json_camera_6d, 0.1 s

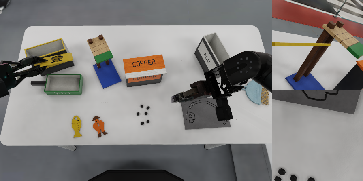R 168 44 847, -55 34 76, -81 3 -59, 45. L -333 -103 735, 64 -40 65, 12 89 43, 4. Camera 848, 1 -37 -93
{"right": {"position": [0.168, 0.044, 0.847], "rotation": [0.229, 0.939, -0.258, -0.805, 0.034, -0.592], "gripper": 0.045}, "left": {"position": [-0.333, -0.103, 0.735], "rotation": [0.756, 0.202, -0.623, 0.118, 0.894, 0.433], "gripper": 0.004}}

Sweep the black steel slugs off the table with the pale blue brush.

{"right": {"position": [0.225, 0.025, 0.848], "rotation": [0.406, 0.889, -0.213, -0.806, 0.239, -0.541], "gripper": 0.045}, "left": {"position": [-0.367, -0.139, 0.718], "rotation": [0.699, -0.034, -0.714, 0.267, 0.939, 0.217], "gripper": 0.000}}
